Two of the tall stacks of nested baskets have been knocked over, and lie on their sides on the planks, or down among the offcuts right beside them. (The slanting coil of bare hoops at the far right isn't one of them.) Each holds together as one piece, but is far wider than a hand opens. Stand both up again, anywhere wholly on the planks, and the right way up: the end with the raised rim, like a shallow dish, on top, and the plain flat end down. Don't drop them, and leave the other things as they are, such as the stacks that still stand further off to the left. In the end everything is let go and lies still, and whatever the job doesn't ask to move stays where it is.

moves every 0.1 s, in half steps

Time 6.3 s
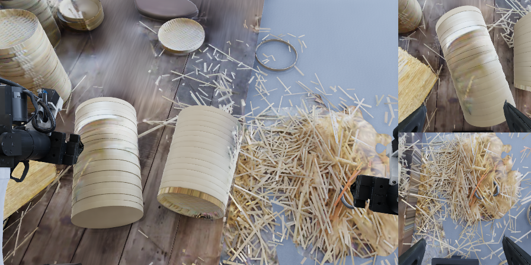C559 R593666314505588548599502487092 L420662340508587548599500483092

L508502497504506504500
L516504495507510509500
L527504488515520517500
L537500481522528522500
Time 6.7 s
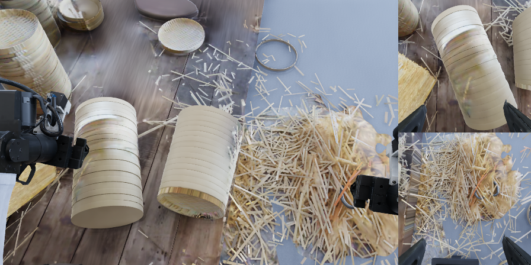C559 R593666314505588548599502487092 L423664340508587549598502479092

L538498475524532526493
L536500477524534528493
L532504479524536528493
L530508479524536528500
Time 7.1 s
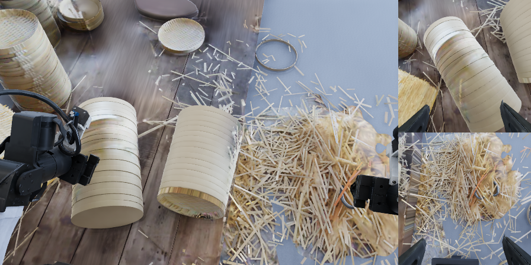C559 R593666314505588548599502487092 L431665336510580560590519461083

L530508479526536528495
L530508479526536528500
L528508480526536528500
L528510480526536528500
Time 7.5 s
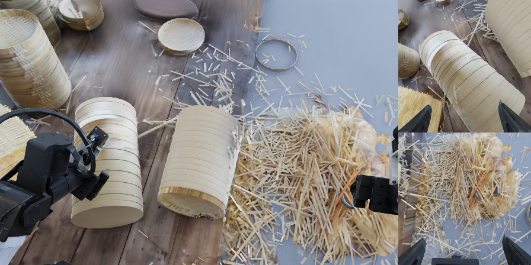C559 R593666314505588548599502487092 L438668332514572568578535447079

L529510482526536526494
L529510482528536526494
L531512481528538526494
L531512481526538526500
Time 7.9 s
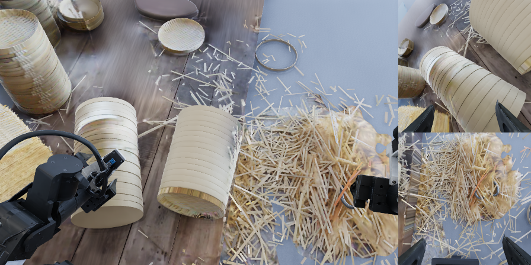C559 R593666314505588548599502487092 L443671329521565573564548440072

L531514481526538526495
L533512483528538524500
L535516483528538524500
L537516481530538524500
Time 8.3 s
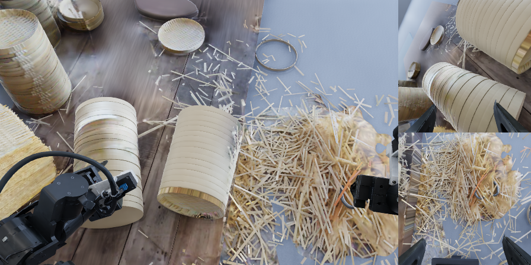C559 R593666314505588548599502487092 L450674325532555577543564436067

L537516481530538526494
L537516481530536526494
L537516483530536526494
L539516481532536524500
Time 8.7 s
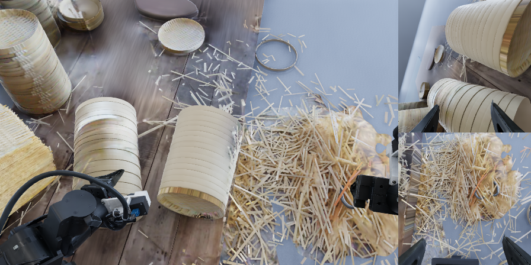C559 R593666314505588548599502487092 L457678322543548577524576440059

L541516481532536524495
L542518479532536524500
L543518481532536524500
L542518479534536523500
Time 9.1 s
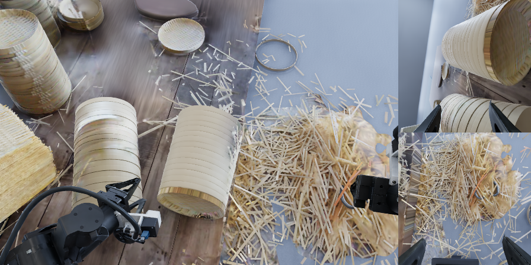C559 R593666314505588548599502487092 L465681319553540574506586450055

L546518476536536523495
L548520474536536523495
L548522474536534523500
L548524476536532523500
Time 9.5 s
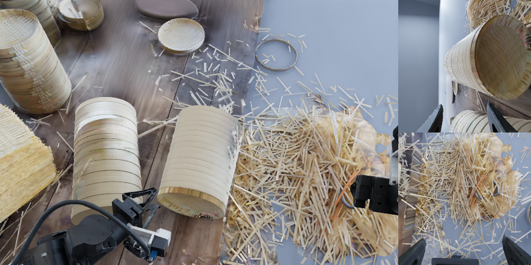C559 R593666314505588548599502487092 L472684315563533570492593464051

L550528476538532525500
L552534476538532527500
L550536474536530525500
L544534476534526523500
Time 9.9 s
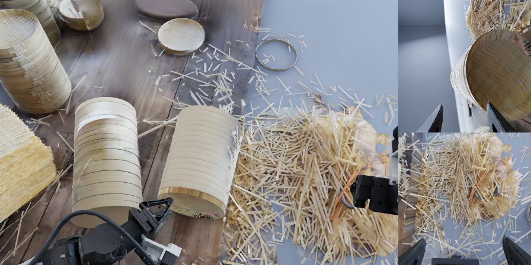C559 R593666314505588548599502487092 L482689312572525564479597486051

L538528477528524520500
L531524481524520518500
L527518484521516514500
L523516484517514511500
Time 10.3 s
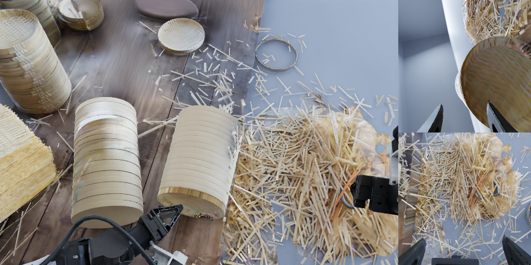C559 R593666314505588548599502487092 L486692310575523562472596498051

L519516486515512509500
L517512487513512507500
L519512486513512507500
L519510484513512507500
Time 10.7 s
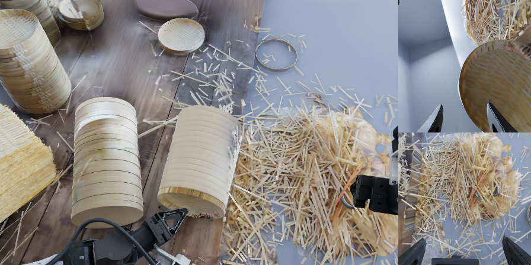C559 R593666314505588548599502487092 L488694309577522560469595506051

L515510487509510507500
L511506489506508506500
L507502491504506502500
L507500491502506500500
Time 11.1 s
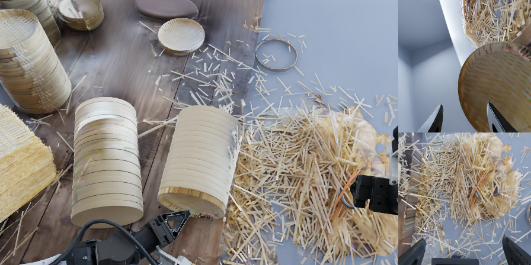C559 R593666314505588548599502487092 L489695309577522559467594508051

L505500492502506500500
L505500492502506500500
L506500494
L504500496
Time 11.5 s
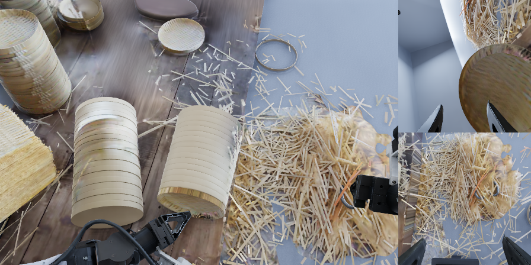C559 R593666314505588548599502487092 L490695308579522558467594510051

hold
hold
hold
hold
L513504515
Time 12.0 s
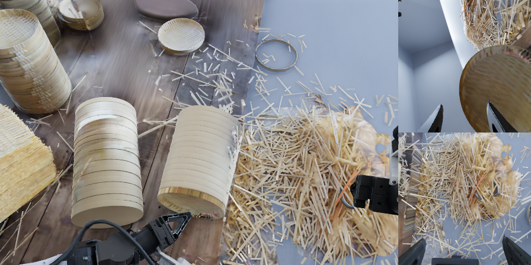C559 R593666314505588548599502487092 L490695308579521557467594511051

L528508528
L535514539498498504500
L532506548
L527482540
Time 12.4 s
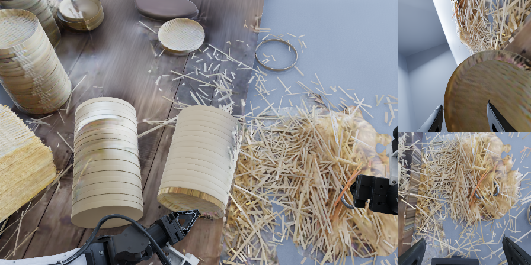C559 R593666314505588548599502487092 L495702312578527556462592509051

L527464538501498492500
L525468538501498492500
L523470538503498492500
L521472534503498492500
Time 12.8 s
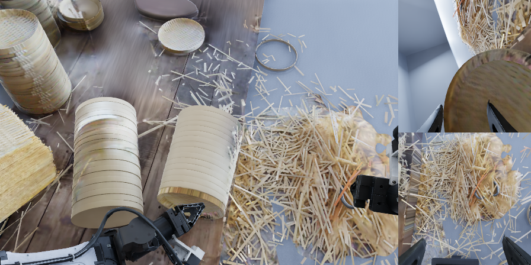C559 R593666314505588548599502487092 L498701316578526556463593508051

L516472529502498494500
L516470529502498494500
L517468531504498494500
L515472531504496494500
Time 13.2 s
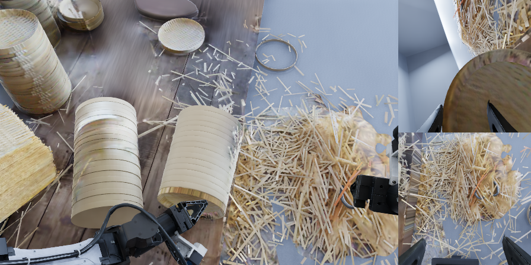C559 R593666314505588548599502487092 L500702317579526555463593509051

L515472535504496494500
L511472533504494494500
L505472532504492494500
L502472530504490494500
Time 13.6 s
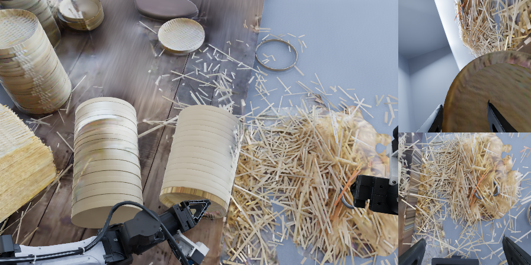C559 R593666314505588548599502487092 L501702318581526553464593509051

L502470530504490494500
L500472530504490494500
L500472530504490494500
L500476524502492496500
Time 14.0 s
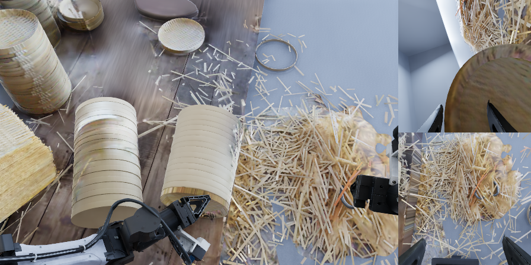C559 R593666314505588548599502487092 L501699321579524556465593509051

L501484512
L500494504
hold
hold
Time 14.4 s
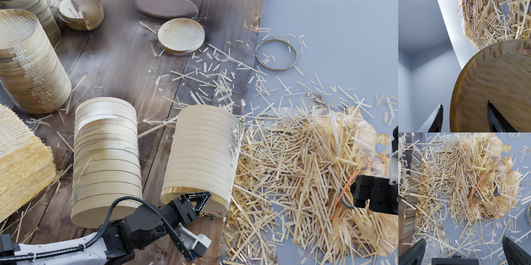C559 R593666314505588548599502487092 L501698322579524557465593509051

hold
hold
hold
hold
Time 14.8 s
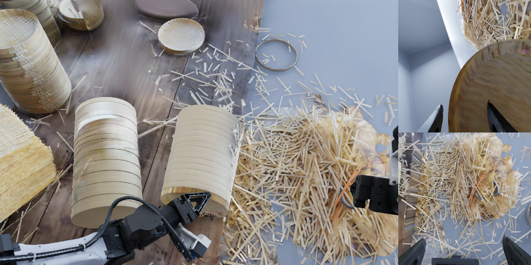C559 R593666314505588548599502487092 L501699322579524557465593509051

L500496500500500498460
L502496502500500498460
L500500504500500498471
L496514504498498502485
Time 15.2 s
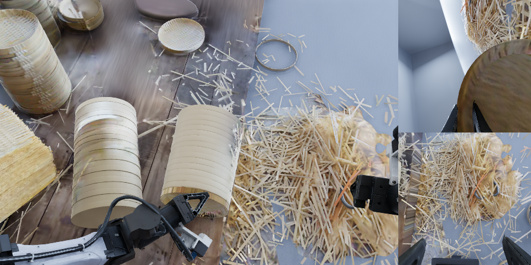C559 R593666314505588548599502487092 L502696322580522556467594510015

L496514504498498504485
L496514506498498504485
L496514506
L496514506
L498500506492498503490
L499488508486496501490
L499462512478494498490
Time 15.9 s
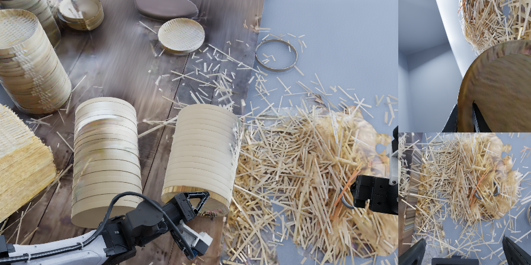C559 R593666314505588548599502487092 L502696322579527555464593506014

L499438514469492492490
L503412518463488487490
L506388522460484479490
L510378521460482475490
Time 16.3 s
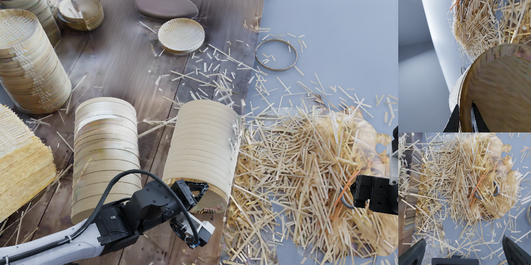C559 R593666314505588548599502487092 L501690326573543553459590483013

L515374517460482471490
L519380517462480471490
L523390516464480471490
L523398516466476473490
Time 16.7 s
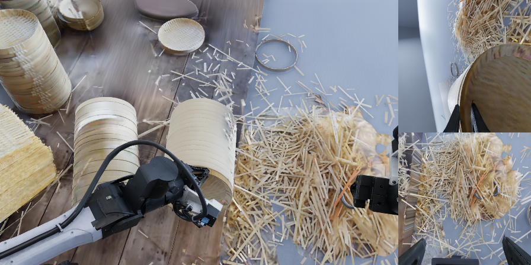C559 R593666314505588548599502487092 L502677329568552552468585457012

L523404514468474472490
L521410514470470472490
L519414515474466472490
L517420515476462474490
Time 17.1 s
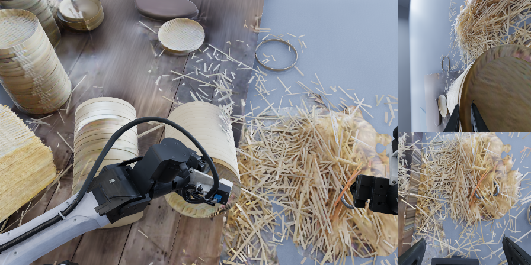C559 R593666314505588548599502487092 L504669332562558553482576438012

L517422515478458476490
L515426515482456475490
L517428513484456475490
L517432511488456473490
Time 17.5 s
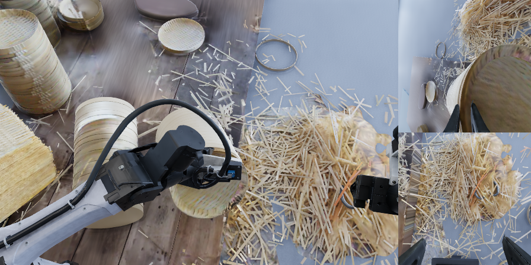C559 R593666314505588548599502487092 L505664336552564557501567425012

L517432511488454473490
L517436511490454473490
L515438511492454473490
L515436511494452472490
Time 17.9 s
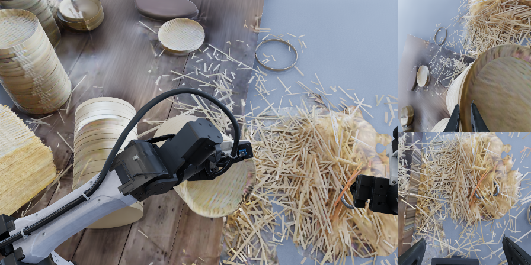C559 R593666314505588548599502487092 L507662339541568561522558421012

L513434511496452472490
L513432509502454474490
L509426507506458475490
L504432504511470481490
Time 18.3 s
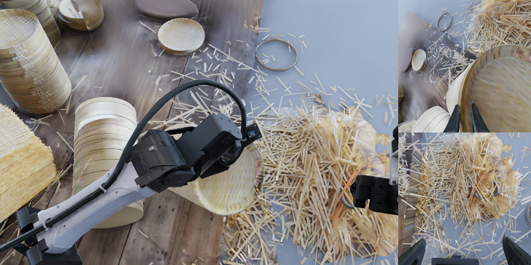C559 R593666314505588548599502487092 L509659341531570564542550424012

L502440502515482483490
L502448498515490487490
L502452494515494491490
L502454494513498491490
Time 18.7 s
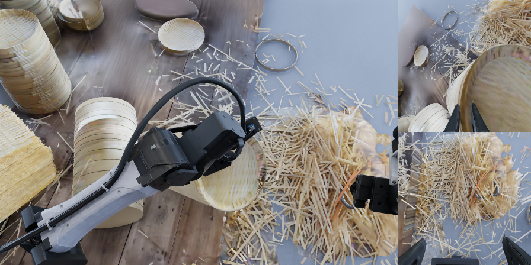C559 R593666314505588548599502487092 L509657341530569566548550427012

L503456492513498493490
L502462494511500493490
L498468498510498495490
L494480498506498498490
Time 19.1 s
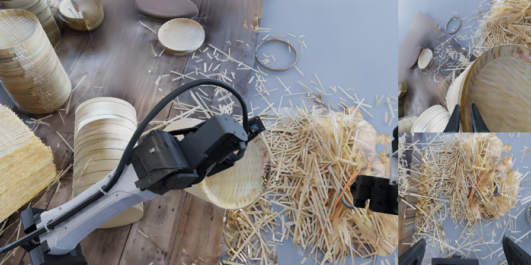C559 R593666314505588548599502487092 L510653341531565569549552430012

L494484498
L494490496
L496492496
L498496496
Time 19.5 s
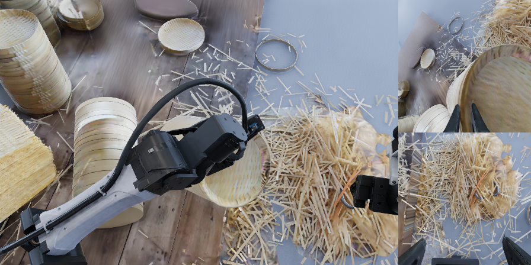C559 R593666314505588548599502487092 L510652341530564570550552431012

L498496496
L498496496
L498496498
L498496498
L498496498
L498496498
L498496498
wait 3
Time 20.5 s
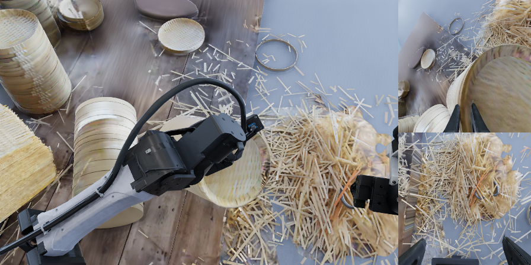C559 R593666314505588548599502487092 L509651341531564571550552431012

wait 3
L509518491
L519532482
L526548474
L524562472
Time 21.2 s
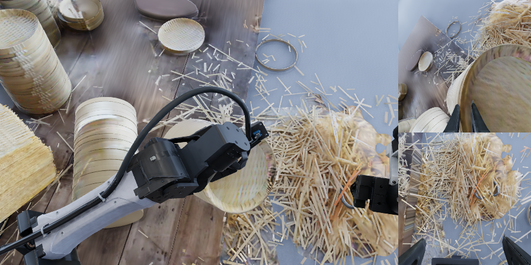C559 R593666314505588548599502487092 L513654337534563570549552430012

L511568487494498500490
L496568504490496497490
L468544531485496493490
L450526552481496489490
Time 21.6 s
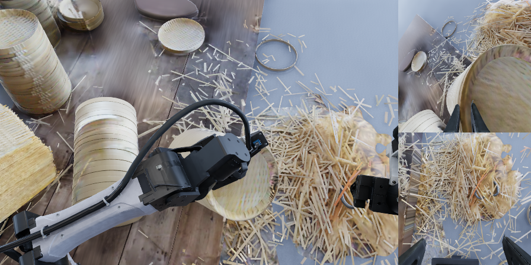C559 R593666314505588548599502487092 L514660336536563569550549429012

L456526550481498493490
L458530552479500494490
L460530551477504492490
L467530541479506494490
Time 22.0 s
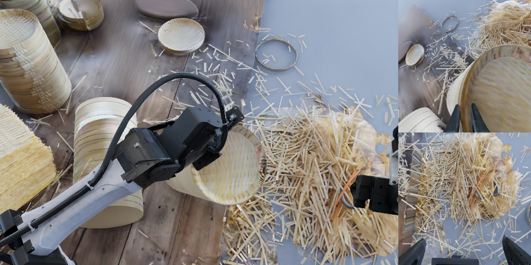C559 R593666314505588548599502487092 L504659347538567564558537427012

L463532545479508492490
L462534549477510490490
L469534541479510492490
L467538543479510492490
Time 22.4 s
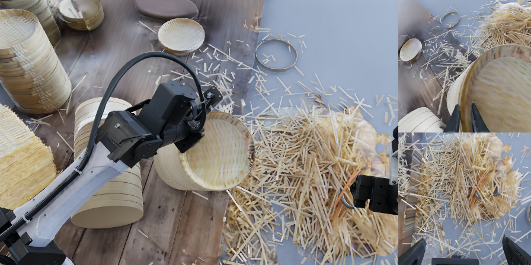C559 R593666314505588548599502487092 L497660355541569560561528426012

L468540547477510488490
L477540538479510490490
L477546542477512486490
L478552548473514484490
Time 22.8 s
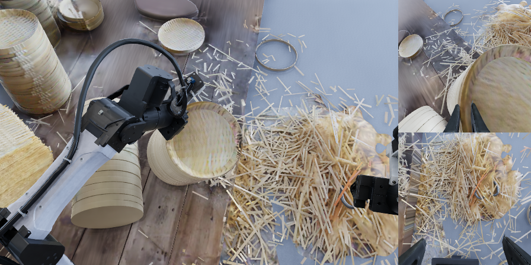C559 R593666314505588548599502487092 L488660363544569557563521425012

L487554541473514484490
L488560547471512484490
L486560549470514482490
L492558545473514484490
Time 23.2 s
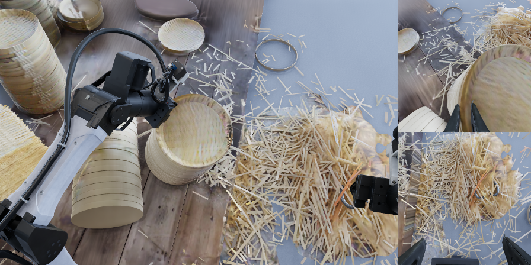C559 R593666314505588548599502487092 L482662369549570552564512424012

L492562545473514484490
L491562541475514484490
L489564543475512484490
L493562535477512488490
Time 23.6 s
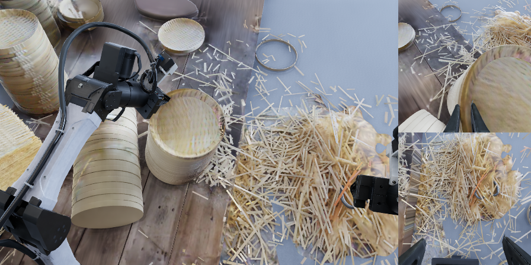C559 R593666314505588548599502487092 L477665376555570546564501423012

L498558530479512490490
L500558526481512491490
L500556524481512491490
L500556522481510491490
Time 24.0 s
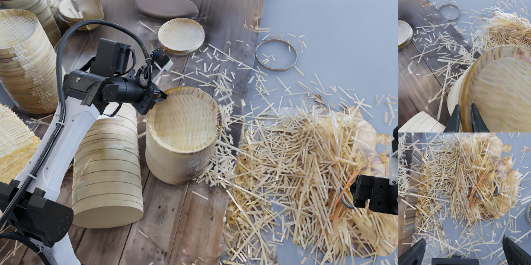C559 R593666314505588548599502487092 L475667379557570543563496422012

L500556522481510491490
L498556522481510491490
L498556522481510491490
L500554520483510493490
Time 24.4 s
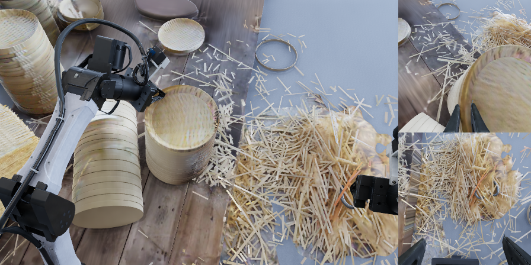C559 R593666314505588548599502487092 L474668381559570541563492422012

L503552514486510495490
L505550512486510495490
L505550510486508495490
L505548510486508495490
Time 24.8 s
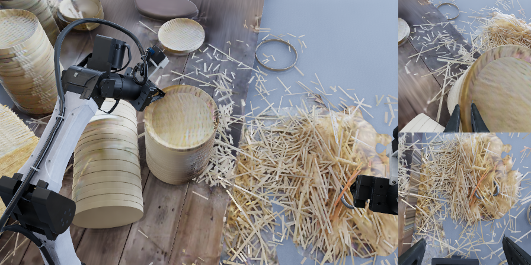C559 R593666314505588548599502487092 L474668382560569540562492422012

L505550510486508495490
L505548510486508495490
L507546507488508497490
L510542501490508499490
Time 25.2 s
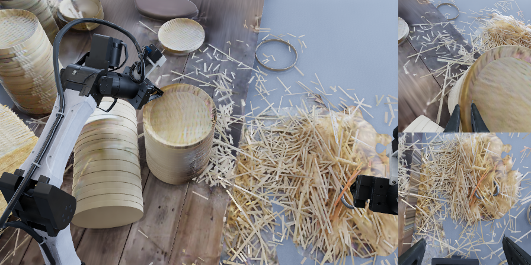C559 R593666314505588548599502487092 L472670384561569539562489422012

L512536495490506501490
L511532491490504503490
L509532491490504503490
L509530491490504503490
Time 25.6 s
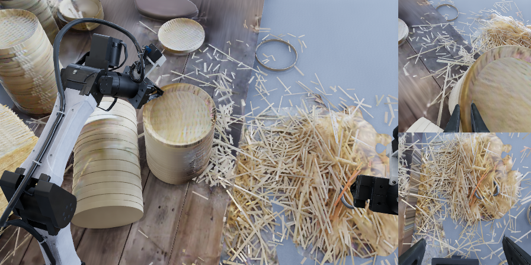C559 R593666314505588548599502487092 L473670385562568539561489421012

L509532491490504503490
L509530491490502503490
L507530489490502503490
L507530491490502503490
L507530489490502503490
L507530491490502503490
L507530491490502503490
L507530491490502503490
L507528491490502503490
L507528491490502503490
L507528491490502503490
L507528491490502503490
L507528491490502503490
R478508506504498502500 L506522494490502503540
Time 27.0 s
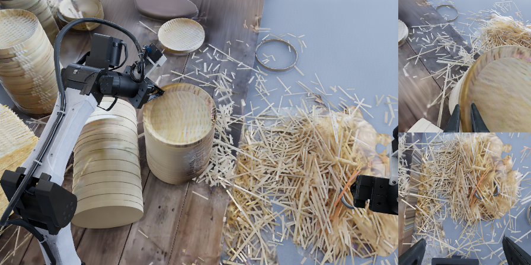C559 R593666314505588548599502487092 L473670385563568539560489421011

R457516511506496502500 L504514496490502503539
R435526515510496503500 L502502498494500500526
R427528516514498503500 L502474502
R425530514514500503500 L498470504
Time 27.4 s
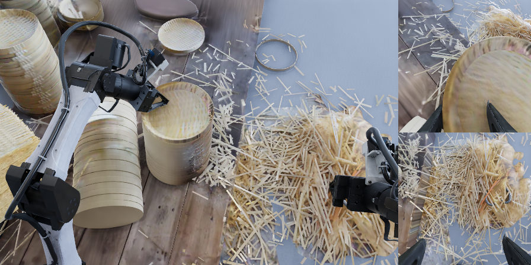C559 R581671318500584554600503495092 L473675384562572532559485420050

R452522506508504503500 L498470506
R454526508508506503500 L498456506508496497500
R449532516512504501500 L498440506510496495500
R435540515512500501500 L498428506514496495500
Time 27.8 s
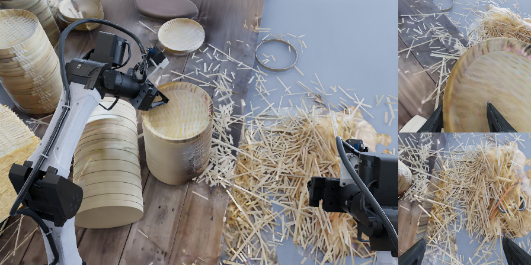C559 R571676322497581559600505498092 L473673384562572531558484420050

R458528507508504501500 L496432506514496495500
R461530509508504499495 L490434505514494495492
R453530516514502499495 L486434505514494495492
R437540515514500499500 L480428504514494495500
